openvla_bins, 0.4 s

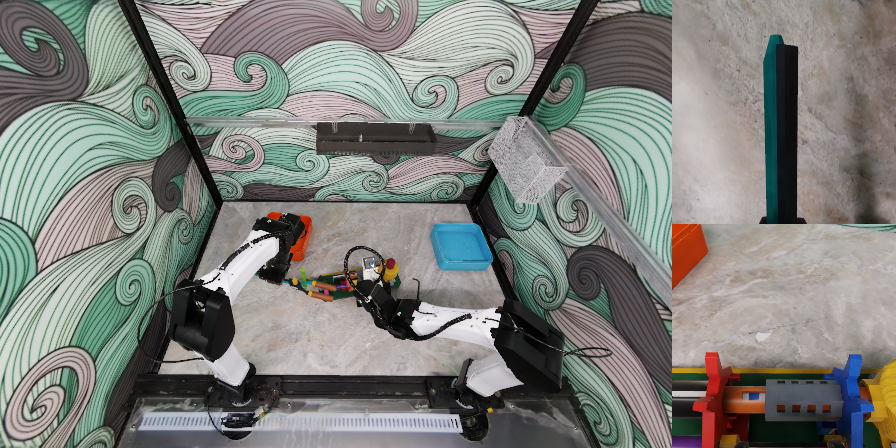R 93 169 855, -15 -35 92, 98 -17 10, 37. L -186 164 836, -23 57 79, 26 -74 62, 12. Camera 887, 1 -65 -76

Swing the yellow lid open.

129 130 126 127 128 128 102 128 128 128 128 128 128 0
